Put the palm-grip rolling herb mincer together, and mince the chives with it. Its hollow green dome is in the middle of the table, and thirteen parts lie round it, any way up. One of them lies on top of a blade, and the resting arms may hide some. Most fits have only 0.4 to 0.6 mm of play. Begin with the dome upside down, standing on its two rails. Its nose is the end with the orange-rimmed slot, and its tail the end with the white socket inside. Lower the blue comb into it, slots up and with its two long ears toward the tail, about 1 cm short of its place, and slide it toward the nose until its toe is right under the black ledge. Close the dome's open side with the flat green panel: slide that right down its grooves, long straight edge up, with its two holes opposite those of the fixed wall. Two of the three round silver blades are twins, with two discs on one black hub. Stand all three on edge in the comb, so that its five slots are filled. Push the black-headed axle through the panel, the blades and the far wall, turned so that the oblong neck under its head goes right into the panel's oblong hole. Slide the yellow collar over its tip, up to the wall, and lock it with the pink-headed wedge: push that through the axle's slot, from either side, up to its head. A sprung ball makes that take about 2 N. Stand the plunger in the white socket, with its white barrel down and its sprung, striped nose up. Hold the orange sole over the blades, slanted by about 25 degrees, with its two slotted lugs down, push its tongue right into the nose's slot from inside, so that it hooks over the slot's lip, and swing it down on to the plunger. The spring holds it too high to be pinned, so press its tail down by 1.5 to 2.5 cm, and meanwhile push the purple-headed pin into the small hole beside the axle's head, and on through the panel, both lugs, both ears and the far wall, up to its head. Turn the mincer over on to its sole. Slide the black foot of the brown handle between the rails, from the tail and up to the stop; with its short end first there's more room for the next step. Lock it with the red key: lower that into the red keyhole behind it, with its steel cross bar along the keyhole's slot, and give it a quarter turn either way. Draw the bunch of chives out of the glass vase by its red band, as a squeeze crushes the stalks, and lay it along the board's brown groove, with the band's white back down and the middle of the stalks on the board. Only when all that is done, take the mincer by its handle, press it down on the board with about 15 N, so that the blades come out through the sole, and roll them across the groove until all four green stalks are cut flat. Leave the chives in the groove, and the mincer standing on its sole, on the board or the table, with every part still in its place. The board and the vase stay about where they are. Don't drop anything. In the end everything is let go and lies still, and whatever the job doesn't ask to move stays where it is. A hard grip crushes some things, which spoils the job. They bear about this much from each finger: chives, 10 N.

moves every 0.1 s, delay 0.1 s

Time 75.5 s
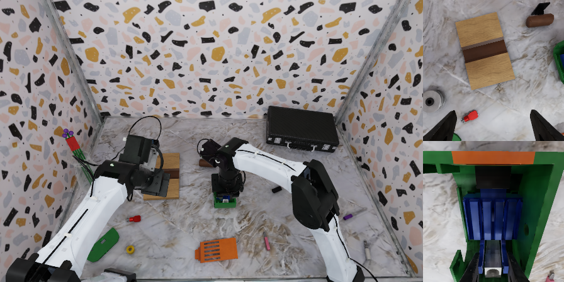C548 R519699360500600501600499505030 L459672358509586551598500482087

R500501505
R502501502
R502501499
R502501498
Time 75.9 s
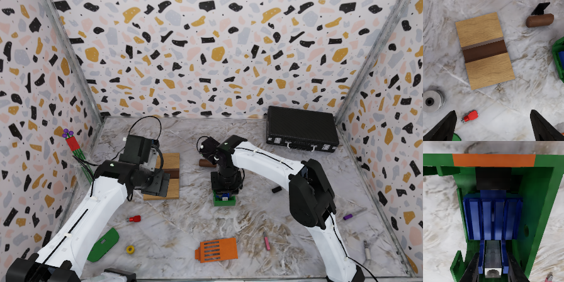C548 R518699362501600501600499506030 L459672358509586551598500482087

R502501498
R501501498
R501501498
R501501498
R501501498
R501501498
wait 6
R501501502
R500501504
R500501506500500500490
R500501507501499500490
R500501505
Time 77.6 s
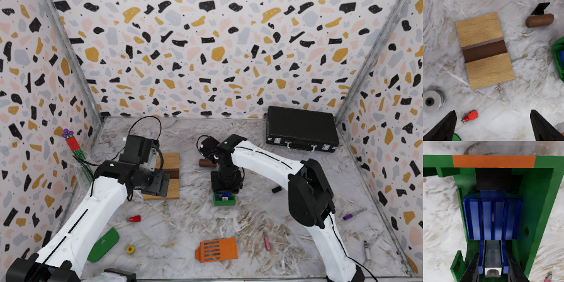C548 R518699363501600500600499506030 L459672358509586551598500482087

R499502504502499500490
R499501504500500500490
R500501503498500499490
R501501503
